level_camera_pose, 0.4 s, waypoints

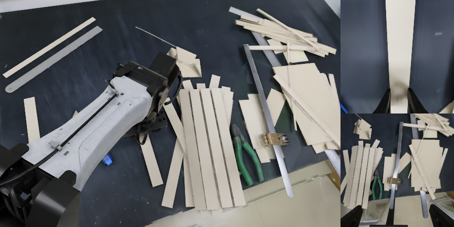R 369 295 215, -10 89 45, 98 0 22, 95. L -9 576 236, -2 99 10, 95 -1 32, 25. Camera 599, 10 89 44, 99 -11 0
R592574304490589545598500522095 L498644309498599510595499532025

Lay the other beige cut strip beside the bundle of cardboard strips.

L496646308496600508594501533038
